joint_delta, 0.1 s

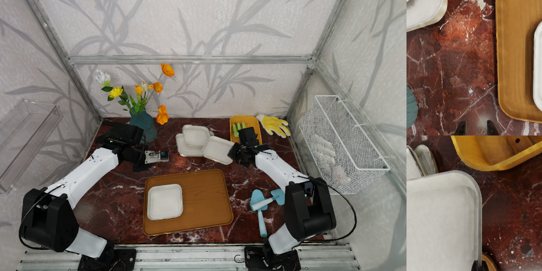R joints 17 91 63 -28 -4 48, 387 -195 117, 52 20 -83, -41 -79 -45, 3. L joints -18 87 70 -47 10 68, 337 169 147, 36 -28 -89, -93 -8 -35, 17. Camera -123 -43 864, 65 -1 -76, -1 -100 0

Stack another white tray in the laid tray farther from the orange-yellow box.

R506421426535467438497 L469562549525512458505
